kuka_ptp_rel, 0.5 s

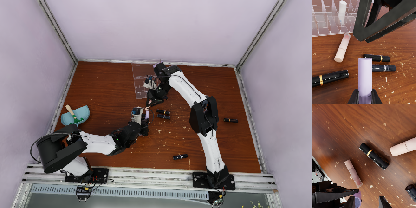R joints 33 133 124 -77 -36 0, 349 21 113, -27 53 -80, 44 -68 -59, 29. L joints -55 90 25 38 -24 -32, 275 35 79, 80 -43 -42, -31 -90 31, 16. Camera -107 -17 898, 51 0 -86, 4 -100 2

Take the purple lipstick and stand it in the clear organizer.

R: PTP_REL {A1 0.12, A2 -0.30, A3 -0.66, A4 0.86, A5 0.12, A6 0.14}
R: GRIP(30.0)
L: PTP_REL {A1 0.05, A2 0.19, A3 0.09, A4 0.10, A5 0.03, A6 -0.11}
L: GRIP(11.3)
